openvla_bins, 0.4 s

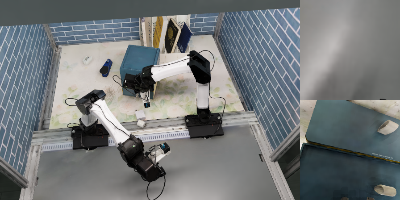R -40 -81 1342, -7 -9 99, -98 19 -5, 20. L 41 301 1066, 56 38 73, 52 53 -67, 60. Camera 1150, 0 -61 -79

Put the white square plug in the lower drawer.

125 166 116 84 129 125 102 128 128 128 128 128 128 162
